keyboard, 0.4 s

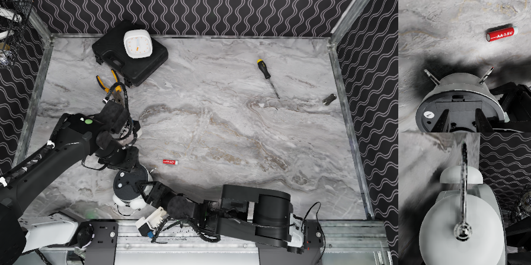R -157 799 132, -84 29 45, -28 -96 10, 54. L -190 761 190, 27 96 -12, 92 -29 -25, 29. Camera 852, 1 93 37, 100 -1 0

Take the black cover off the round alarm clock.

R> w1 x41 L> r1
